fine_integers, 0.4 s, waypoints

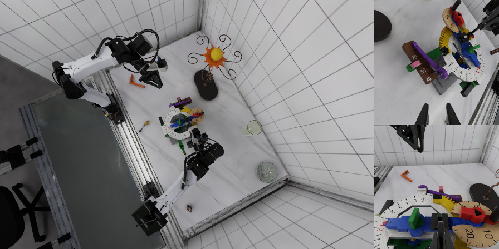R 367 -48 219, 7 97 -25, 100 -8 -1, 6. L 321 210 240, 31 -73 -61, -59 -65 48, 19. Camera 297 -149 976, 8 16 -98, 89 -45 0
36658,-4807,21889,-14582,-13425,-11225,570,32120,21046,24026,22456,-5950,7083,1930

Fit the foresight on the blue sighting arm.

36598,-4276,21713,-14438,-13324,-11410,0,32157,21060,24022,22461,-5967,7094,1942
